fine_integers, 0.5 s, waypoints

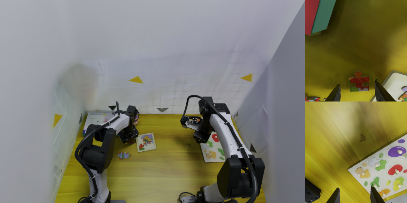R 265 -240 164, 2 0 -100, 82 -57 2, 37. L 335 125 23, 0 0 -100, 49 -87 0, 43. Camera -77 23 903, 62 -4 -78, -5 -100 2
26549,-23966,16439,27688,14574,242,3749,33518,12491,2253,-30386,-7881,-21,4316

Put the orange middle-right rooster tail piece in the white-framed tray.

26577,-23956,16454,27688,14574,242,3756,33053,12486,2490,-30369,-8291,-2,4357
